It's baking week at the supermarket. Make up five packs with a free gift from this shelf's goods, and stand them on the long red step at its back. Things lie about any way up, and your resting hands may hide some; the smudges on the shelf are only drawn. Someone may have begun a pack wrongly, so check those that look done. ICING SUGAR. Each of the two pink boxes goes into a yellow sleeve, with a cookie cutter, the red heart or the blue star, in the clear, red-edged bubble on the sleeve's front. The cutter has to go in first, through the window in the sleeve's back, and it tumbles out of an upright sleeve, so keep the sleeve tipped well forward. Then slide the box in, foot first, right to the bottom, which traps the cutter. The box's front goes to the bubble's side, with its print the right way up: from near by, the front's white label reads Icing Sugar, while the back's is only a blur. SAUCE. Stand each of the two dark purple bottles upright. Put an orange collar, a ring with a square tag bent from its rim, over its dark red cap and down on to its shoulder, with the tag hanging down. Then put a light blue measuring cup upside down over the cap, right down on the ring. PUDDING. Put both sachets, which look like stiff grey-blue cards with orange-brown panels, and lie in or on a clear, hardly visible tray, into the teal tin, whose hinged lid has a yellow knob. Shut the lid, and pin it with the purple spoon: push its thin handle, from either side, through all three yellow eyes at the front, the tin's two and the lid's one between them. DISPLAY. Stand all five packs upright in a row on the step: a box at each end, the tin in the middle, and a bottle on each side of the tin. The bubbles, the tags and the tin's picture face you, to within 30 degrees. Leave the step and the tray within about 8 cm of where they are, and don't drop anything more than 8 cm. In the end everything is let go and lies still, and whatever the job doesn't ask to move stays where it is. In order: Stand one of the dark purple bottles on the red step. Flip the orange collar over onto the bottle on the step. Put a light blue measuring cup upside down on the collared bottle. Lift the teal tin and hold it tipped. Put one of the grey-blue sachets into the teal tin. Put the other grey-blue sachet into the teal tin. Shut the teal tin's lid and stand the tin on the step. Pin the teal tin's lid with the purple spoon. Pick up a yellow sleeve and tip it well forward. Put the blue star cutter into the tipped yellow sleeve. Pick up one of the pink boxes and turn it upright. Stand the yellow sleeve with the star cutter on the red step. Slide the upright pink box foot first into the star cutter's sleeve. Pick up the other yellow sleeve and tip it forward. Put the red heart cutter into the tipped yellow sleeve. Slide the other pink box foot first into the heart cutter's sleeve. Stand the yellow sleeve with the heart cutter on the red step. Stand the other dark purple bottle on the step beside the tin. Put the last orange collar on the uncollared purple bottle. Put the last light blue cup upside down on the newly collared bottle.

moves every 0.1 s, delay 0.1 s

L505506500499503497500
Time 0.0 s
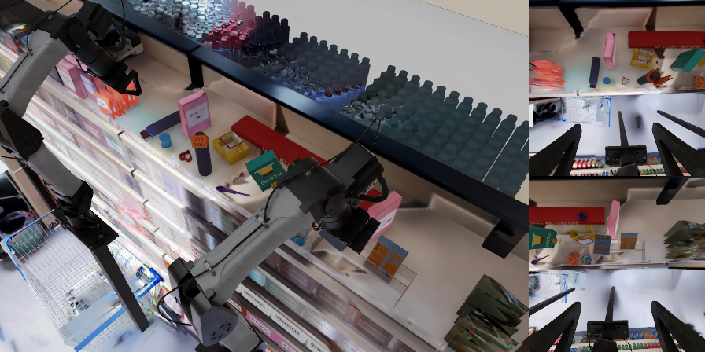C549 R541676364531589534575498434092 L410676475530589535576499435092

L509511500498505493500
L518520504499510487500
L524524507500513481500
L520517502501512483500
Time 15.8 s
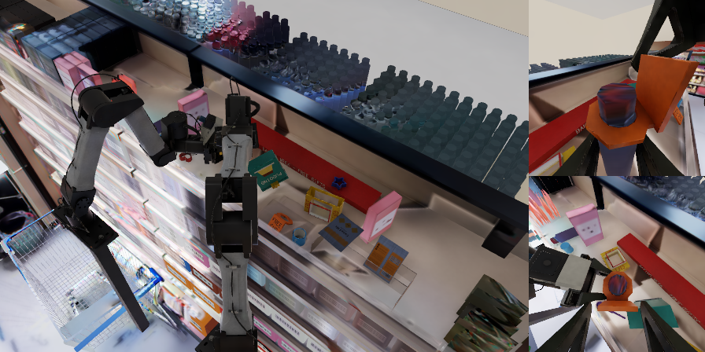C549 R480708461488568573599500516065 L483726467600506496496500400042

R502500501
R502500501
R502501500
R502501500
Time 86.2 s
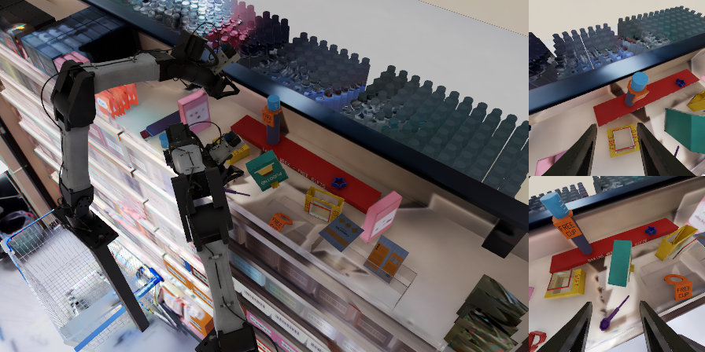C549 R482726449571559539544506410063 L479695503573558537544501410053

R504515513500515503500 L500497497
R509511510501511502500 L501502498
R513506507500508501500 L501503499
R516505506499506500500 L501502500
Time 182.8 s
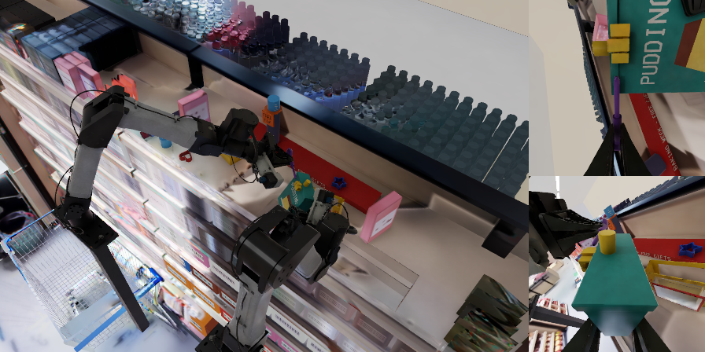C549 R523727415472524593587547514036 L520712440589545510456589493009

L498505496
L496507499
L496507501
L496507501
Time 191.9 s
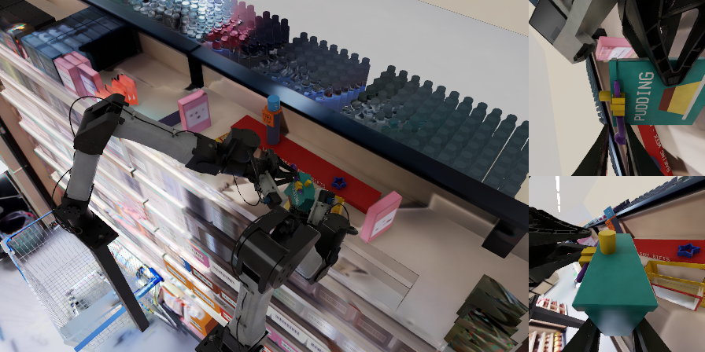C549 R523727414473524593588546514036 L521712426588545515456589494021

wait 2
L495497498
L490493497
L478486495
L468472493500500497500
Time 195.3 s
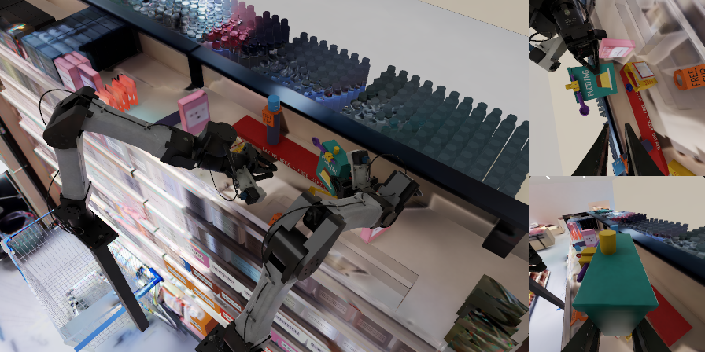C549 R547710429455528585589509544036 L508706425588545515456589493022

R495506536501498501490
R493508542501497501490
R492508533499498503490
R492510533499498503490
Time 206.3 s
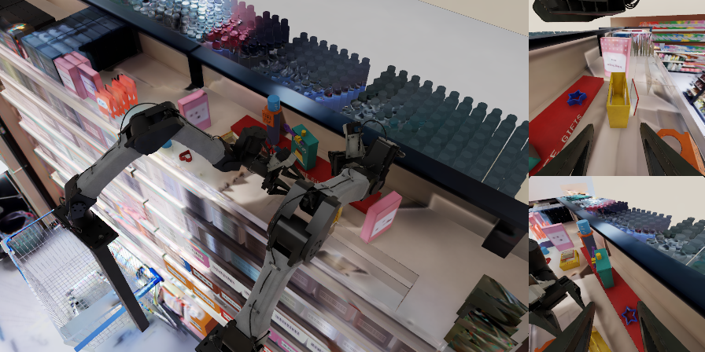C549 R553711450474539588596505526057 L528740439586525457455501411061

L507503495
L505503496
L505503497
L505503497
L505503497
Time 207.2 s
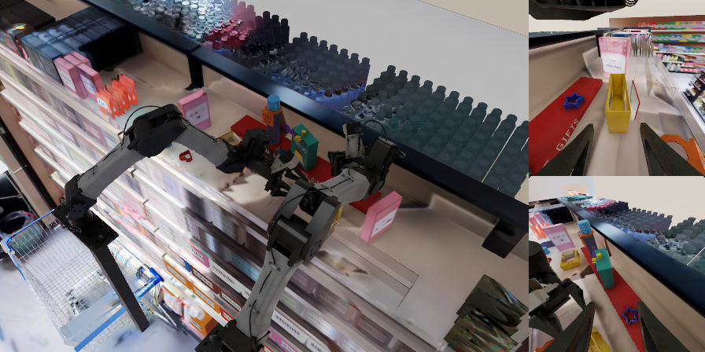C549 R552711450474539588596506526057 L530741438586525456454500411061

hold
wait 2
L505502497
L510504494
L514505491
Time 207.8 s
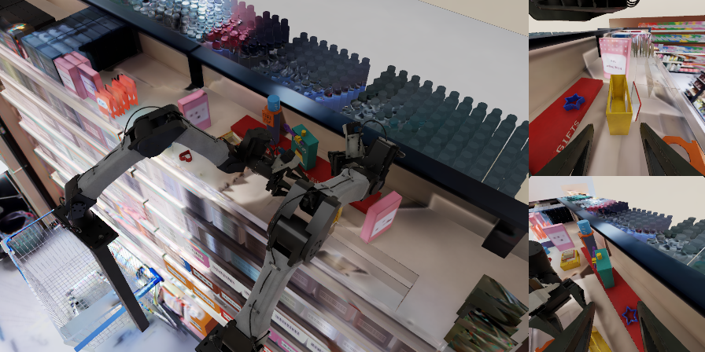C549 R552711450474539588596506526057 L531741437586525455454500411061

L514505491
L511504494
L510501499
L509501501501497500500
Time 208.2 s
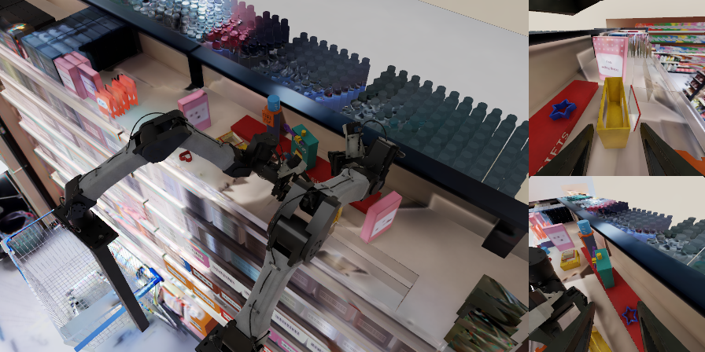C549 R552711450474539588596506526057 L535742433585525453451500413061

L507501502501497500500
L504501503501497500500
L502502503501497500500
L502502504501497500500
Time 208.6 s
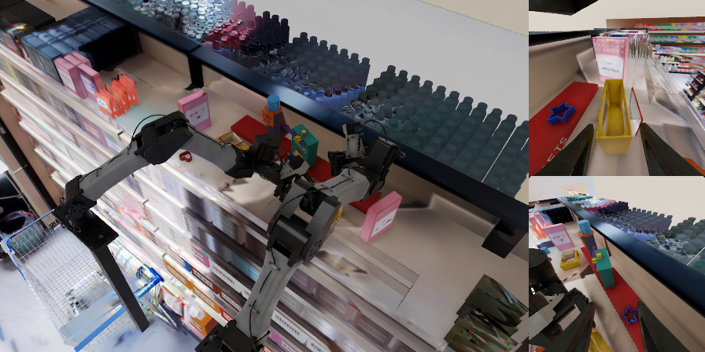C549 R552711450474539588596506526057 L536742433585524453452500412061

L502501504501497500500
L502501504
L501501503
L501501502
hold
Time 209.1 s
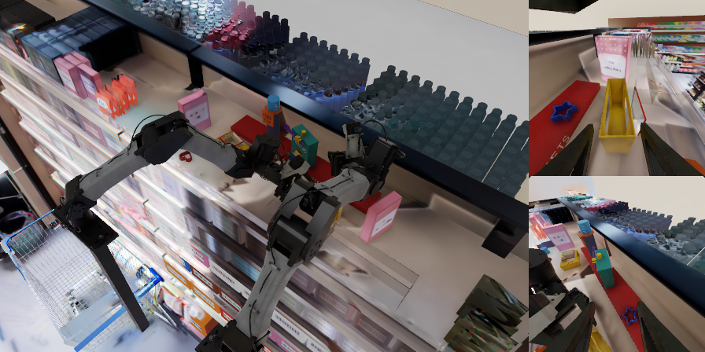C549 R552711450474539588596506526057 L537743434586525455454500411061

hold
L500500500500500500460
L499500499500500500460
L499500499500500500460
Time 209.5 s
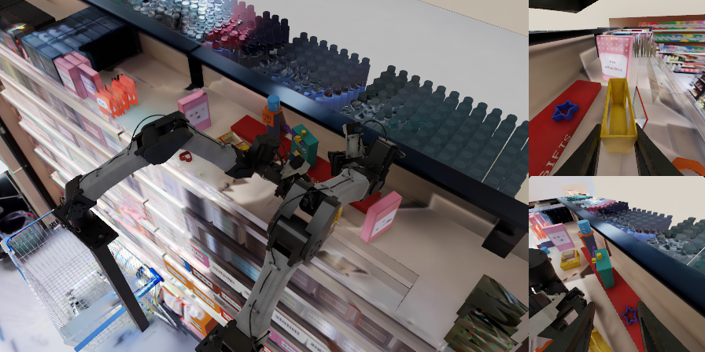C549 R552711450474539588596506526057 L537743434586525456454501411036

L499500499500500500465
L499500499499500500465
L499500499499501500465
L498495499
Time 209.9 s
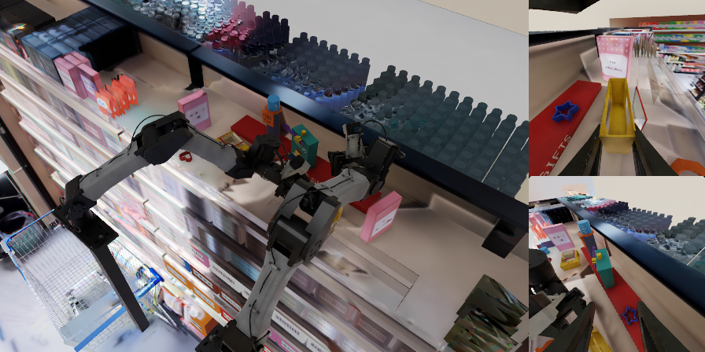C549 R552711450474539588596506526057 L537743434586525456455501411036

L498488499
L498488499
L498488499
L498488499
L498488499
L498488499
L499489500
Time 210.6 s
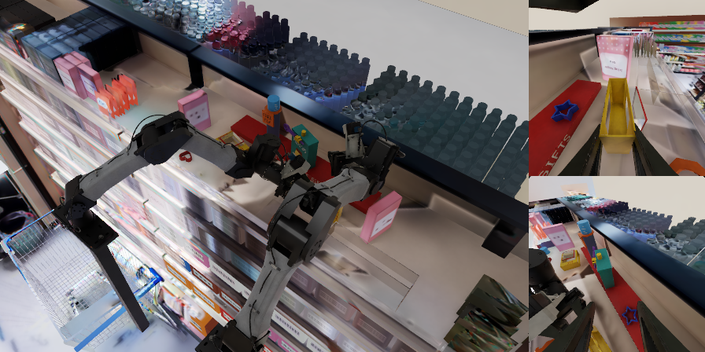C549 R552711450474539588596506526057 L537743434586526456455500411036

L499490500
L499490500
L500491501
L501491501
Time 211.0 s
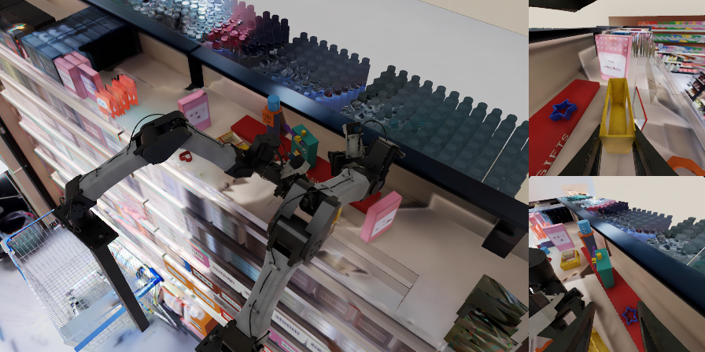C549 R552711450474539588596506526057 L536742433585526455454499411036

L502492501
L502494501
L501496501
L501497501
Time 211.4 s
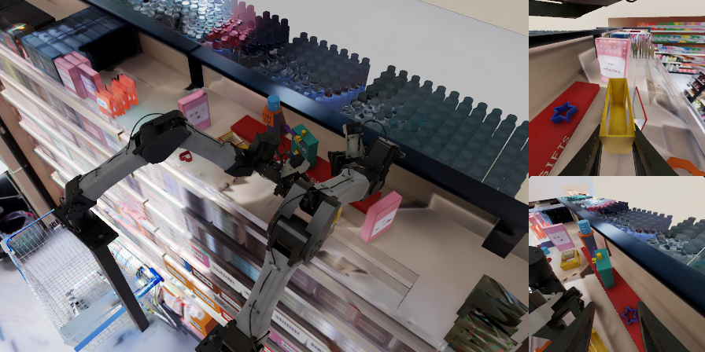C549 R552711450474539588596506526057 L536741433585525455453499412036

L501497500
L501498500
L501498500
L501498501
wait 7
L501486500
L500473499
L500459500
L500452500
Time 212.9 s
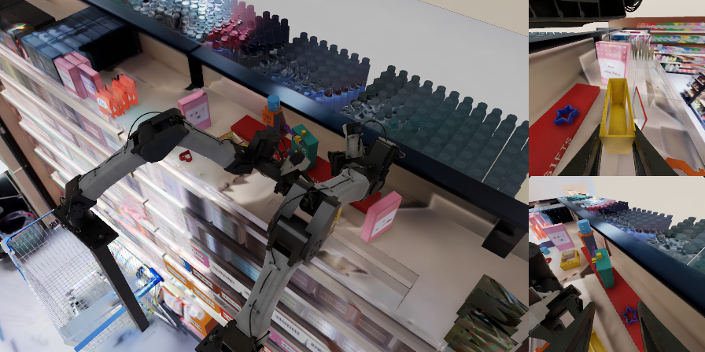C549 R552711450474539588596506526057 L536732433586525455453499412036

L500464500
L500476499504500497490
L498485498508500498490
R503495504496505500500 L494500495514500496490
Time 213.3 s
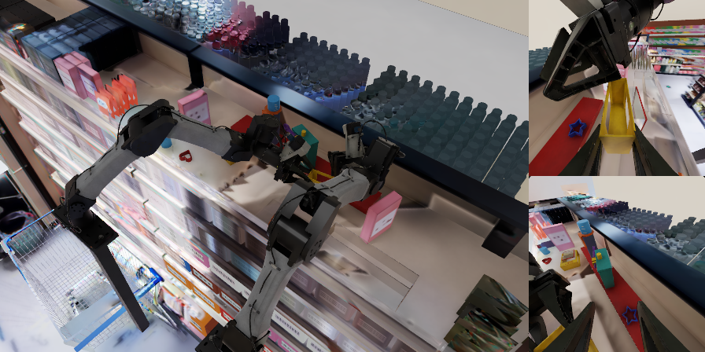C549 R552711450474539588596506526057 L536722433586524455453502412036

R506491508492509501500 L491507491521500492490
R510486511489515500500 L488516488524500490490
R513478515488518498500 L488524486525499491490
R510484514486519498500 L488525487526499491490
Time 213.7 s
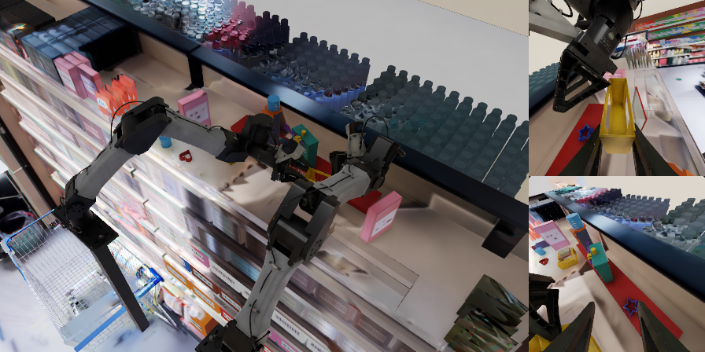C549 R554713450480551584598514514057 L533721430588521458454526415036

R510490513485519497500 L488524490526498491490
R512502508484520497500 L488521491526498490490
R513510505484521497500 L488520492526498490490
R512517502484521495500 L488520491526498490490
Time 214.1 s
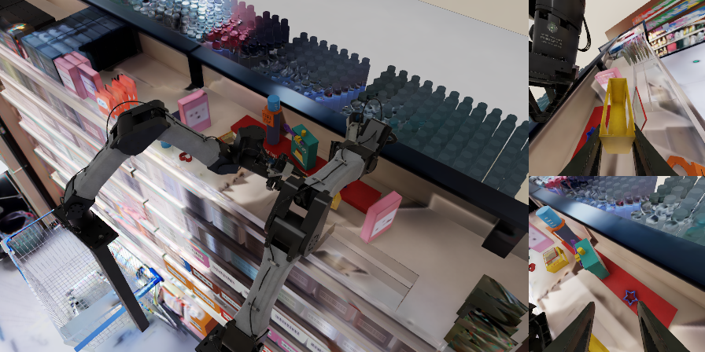C549 R555715451493567573599516495057 L529723426591518462459551425036

R511521500483521494500 L487521491526498490490
R510526498484521493500 L487522491526497491490
R510529498485520492500 L488522491525497492490
R509521498489516493500 L491520494520497495490
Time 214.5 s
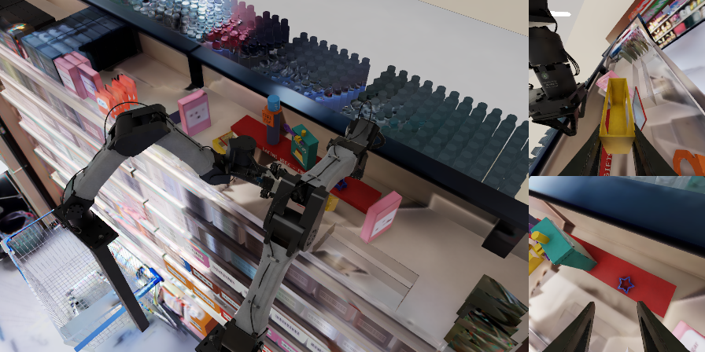C549 R556728449509581557596509473057 L525726421593513465468575442036

R508526497490514494500 L491519495519497495490
R506529497491512494500 L491518496518497494490
R504530498491510494500 L491519496517497495490
R503527504494507496500 L491521495517497496490
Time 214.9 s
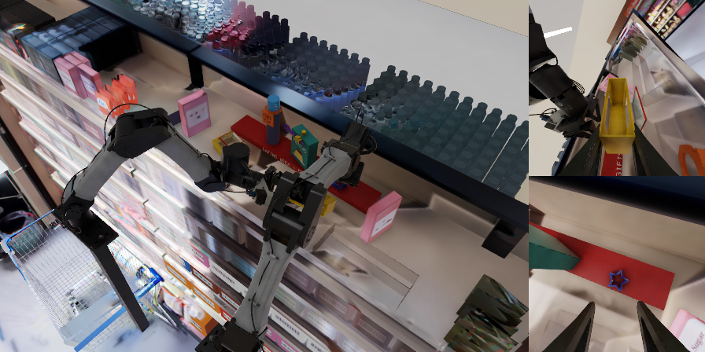C549 R558736447516586548593503464057 L524726420594509467476585454036

R504521509498504496500 L490523495517497497490
R505513513501502497500 L491524495515497498490
R504505513502501497500 L492524496513497499490
R503498513502501496500 L492524496513497498490
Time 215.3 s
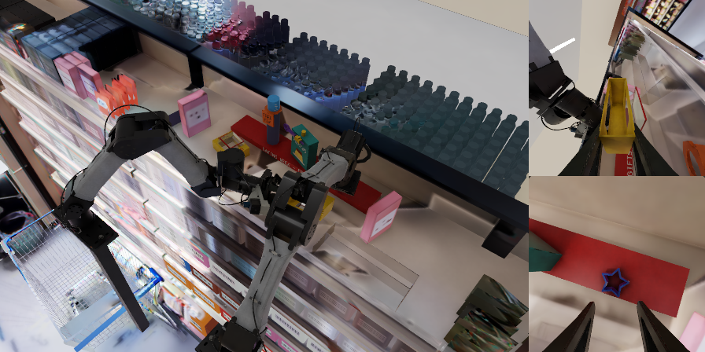C549 R558746447516589543592502462057 L522726417594505468483593466036

R504491515504501496500 L491526496513497498490
R505486516505501495500 L491529496513497499490
R504484516505501495500 L492533496512497501490
R503485514505500496500 L492534496511497501490
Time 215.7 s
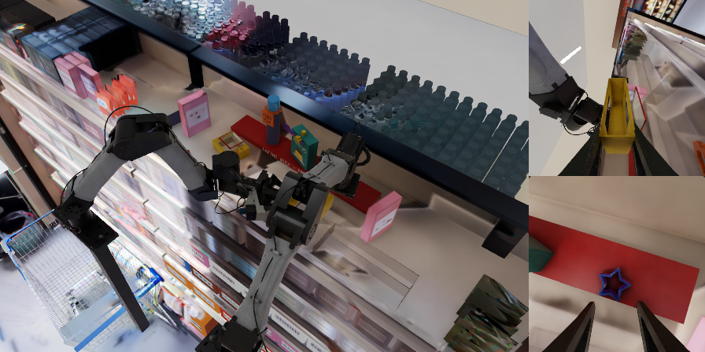C549 R558748448516589543592502461057 L520724416595500468492597477036

R503486514504500496500 L491534496510497501490
R503486513504500496500 L492537497508497503490
R503486513504500496500 L494540499505497506490
R501488509503500497500 L496541501503497508490
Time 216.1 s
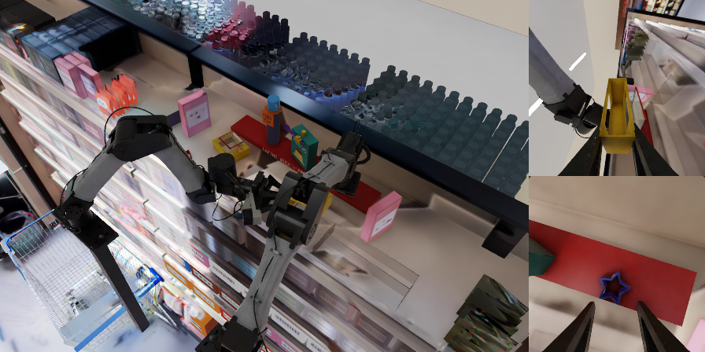C549 R559746450518587545592501462057 L519722414594496467499599486036

R501492506502501497500 L496541501502497508490
R501496503 L496541501501497509490
R502497501 L496541501501497509490
R501497500 L497536501500497508490
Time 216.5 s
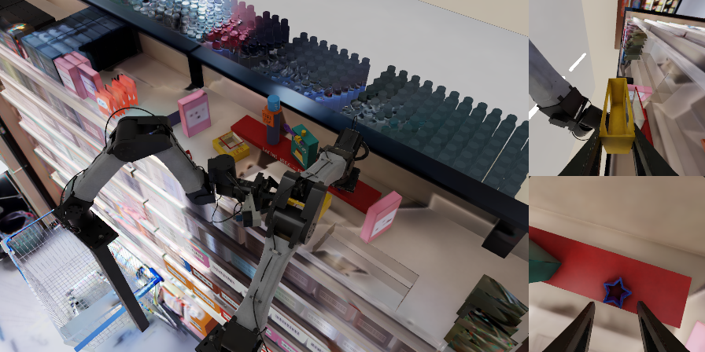C549 R559745451520587546592500461057 L518728414595500469496599487036

R501497500 L498523501500498505490
R501497500 L500509501
R500497500
R500497500
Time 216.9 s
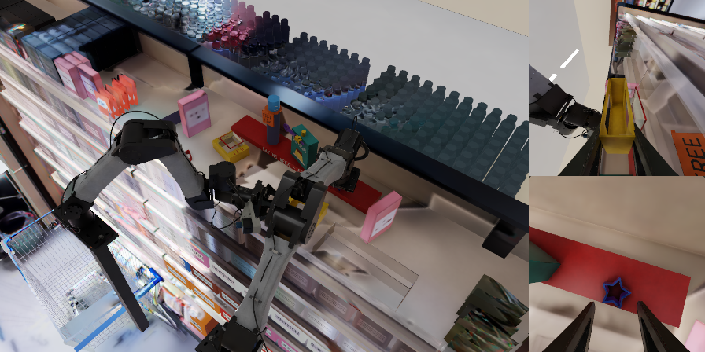C549 R559745451520587546592499461057 L518732414595503470493599487036

R500497500
R500498500
R500498500
R500498500
R500498500
R500499500
R501501501
R501505503
R502508504
R503511505
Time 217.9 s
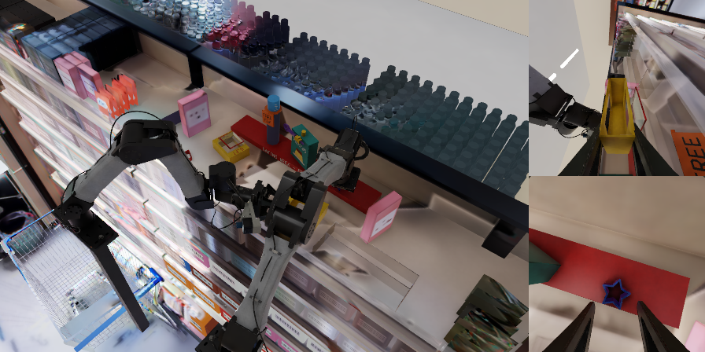C549 R559744452521586547592499461057 L518732415596503471493599487036

R503515506
R502521505
R501524503497500502500
R500523502497500502500
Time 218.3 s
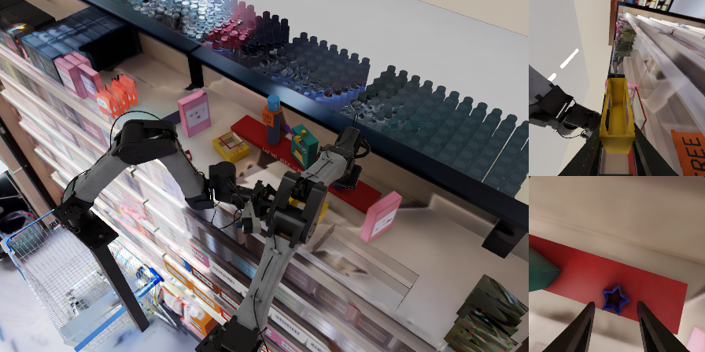C549 R560746454521585548592499461057 L518732415596503471493599487036

R500521503
R500518501
R499517500
R498516499
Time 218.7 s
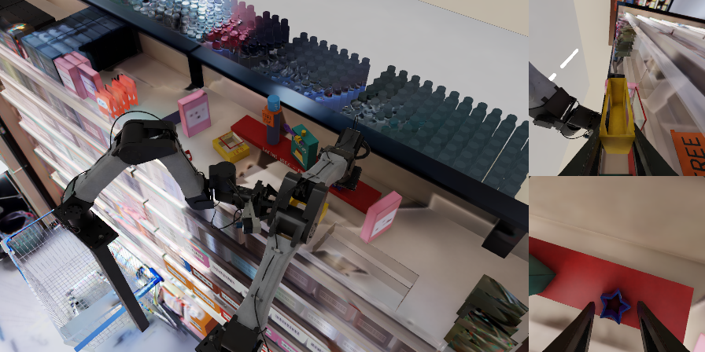C549 R561747455521585548592499461057 L518732415595503471493599487036

R498515499
R499515499
R498515499
R498514499
R498509499
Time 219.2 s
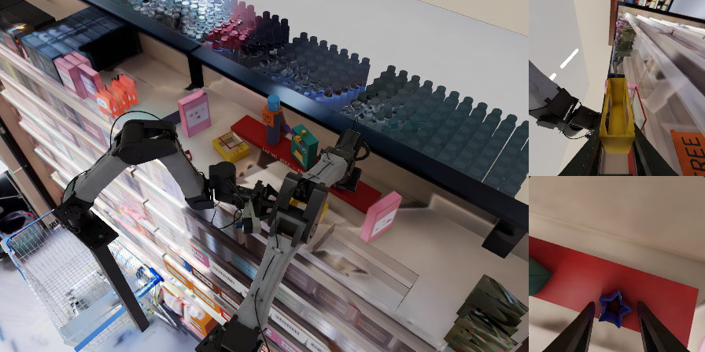C549 R561750454520586546592499461057 L518732415595503471493599487036

R499503500
hold
R499499501500500500460
R499500500500500500460
